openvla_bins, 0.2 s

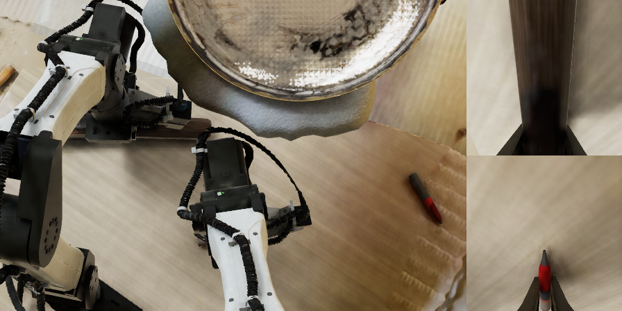R -9 119 1047, -5 22 97, 19 96 -21, 12. L -171 -47 1081, 3 27 96, -4 96 -27, 34. Camera 1058, 0 -25 -97

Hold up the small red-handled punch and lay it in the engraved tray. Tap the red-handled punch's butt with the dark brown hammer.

127 126 121 129 129 128 0 128 123 113 127 123 103 0
